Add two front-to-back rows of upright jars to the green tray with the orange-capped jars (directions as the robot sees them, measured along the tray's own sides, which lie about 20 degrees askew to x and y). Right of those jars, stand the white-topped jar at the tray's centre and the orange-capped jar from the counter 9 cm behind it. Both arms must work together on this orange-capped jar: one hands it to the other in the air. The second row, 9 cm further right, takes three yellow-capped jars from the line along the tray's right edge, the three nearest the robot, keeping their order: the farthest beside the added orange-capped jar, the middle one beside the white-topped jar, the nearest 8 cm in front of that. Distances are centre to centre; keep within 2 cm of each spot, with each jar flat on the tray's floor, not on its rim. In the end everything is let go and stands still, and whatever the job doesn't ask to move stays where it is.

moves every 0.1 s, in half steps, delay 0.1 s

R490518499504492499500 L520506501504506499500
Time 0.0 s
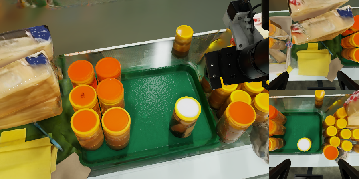C558 R547607330491588548598500518092 L412608306489587549598502519092

R482538497508486497500 L540512502508512499500
R473556494517478496500 L568518502514518498500
R462550499527470496500 L582510504522522499500
R457538504533466497500 L580502507526520500500
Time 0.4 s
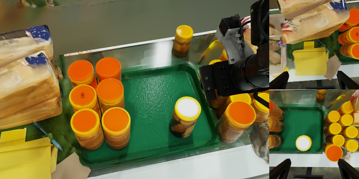C558 R546617328491589545598499522092 L419613305494587548599500511092

R454536514535464499500 L577502511529518498500
R453540518535462499500 L577506515529518496500
R453540516533462499500 L572508516529516496500
R455542518526464500500 L572504516529516496500
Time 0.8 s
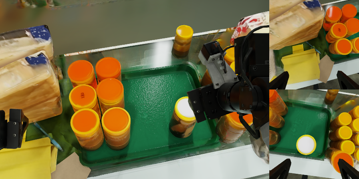C558 R541629326485585551593495536092 L434617304504583556600498496092

R456544522522466499500 L572502518531516498500
R458550522516470500500 L570500520531514498500
R467538522510476501500 L566500519529512496500
R475518521506484501500 L556494520529508496500
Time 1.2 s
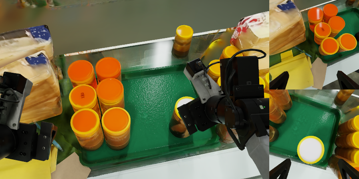C558 R537641326480583552588492547092 L447622304514578561598498481092

R479506521504488503500 L548492521527506496500
R482510516500490502500 L538488520525504495500
R484510512498490502500 L530484518523502495500
R485504508500490502500 L516480516519498497500
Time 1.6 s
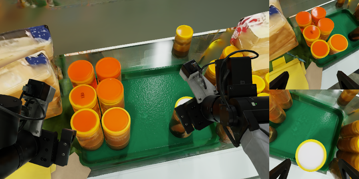C558 R536644329479584551587492549092 L456625305519574565596498473092

R485500504502492502500 L514480514519498497500
R485494504504492503500 L512482512517498496500
R486494502504492503500 L515486510515500496500
R486494502504492503500 L515486510515500496500
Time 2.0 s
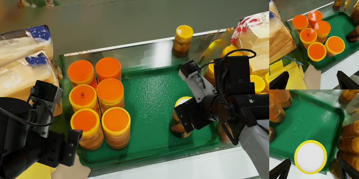C558 R536645329479584550587492550092 L459625305521571567596499471092

R486494502504492503500 L517486510515500496500
R488494502504494503500 L517486508515500496500
R490496501 L511484510515498496500
R494496501 L505480511515496496500
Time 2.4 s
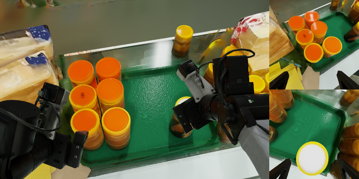C558 R534644329477584550585493552092 L462626305523570568595499468092

L499480510513496496500
L499480508511496495500
L499480506511496495500
L499482506511496495500
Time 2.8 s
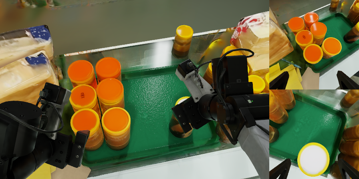C558 R534644329476583550585493552092 L462626306523569569595500468092

L499484506508496497500
L499490504506498499500
L501496504
hold
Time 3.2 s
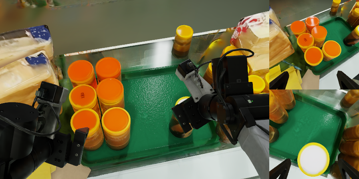C558 R534644329476583550585493552092 L462624307523566572595499470092

hold
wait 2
R500520500490498499500
R498540502480498499500
R497554504474498498500
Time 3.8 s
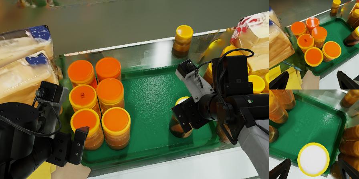C558 R534645329476584549585493552092 L462623307523565572595500470092

R500560502472498498500
R500544500478500499500
R500534500484500500500
R500522498488500498500 L518506499502504498500
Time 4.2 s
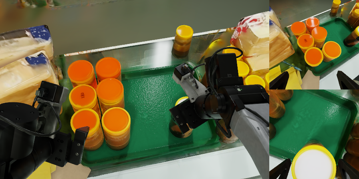C558 R534652330477589539585499553092 L462623307523565572595500470092

R500518500490500499500 L536512499507508497500
R500512498492500499461 L559520500511512493500
R500512498492500499461 L570518504516512490500
R500508500494500499479 L565510509518510488500
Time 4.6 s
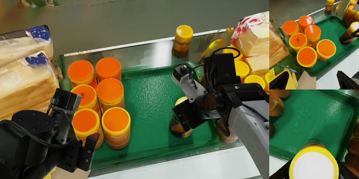C558 R533654330477590537585500553071 L469628305528565571593500463092

R500508500494500499485 L569504512522508487500
R500508500494500499485 L572502516522508485500
R500508498494500499485 L570502516520508487500
R497480510500500502490 L572506518520508487500
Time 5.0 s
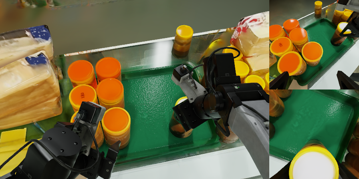C558 R533654330477590537585500553069 L481633304538558572589499455092

R495452518508498503490 L578506517522510485500
R493438523514498504490 L575506515520510487500
R493426519516498504490 L576504517522510485500
R493418521516498504490 L580502518523510483500
